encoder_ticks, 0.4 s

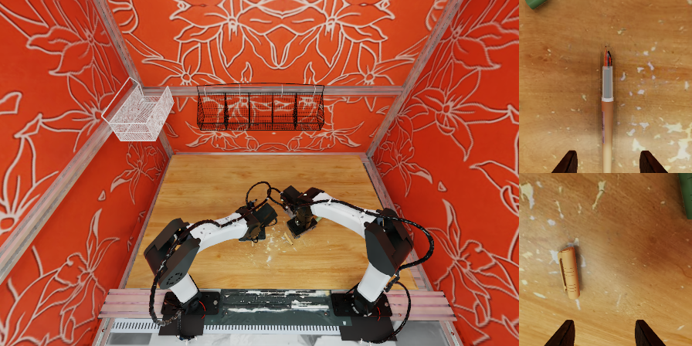R joints 40 102 73 -62 0 10, 242 -102 64, 0 0 -100, 51 -86 0, 48. L joints -49 95 58 -42 -16 -52, 245 91 49, 33 3 -94, 8 -100 0, 49. Camera -127 53 880, 64 1 -76, 1 -100 -1
2502,3203,2879,1344,2053,2158,48,1488,3127,2706,1575,1871,1459,49

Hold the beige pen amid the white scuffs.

2502,3204,2879,1343,2053,2158,47,1486,3153,2658,1652,1866,1458,47
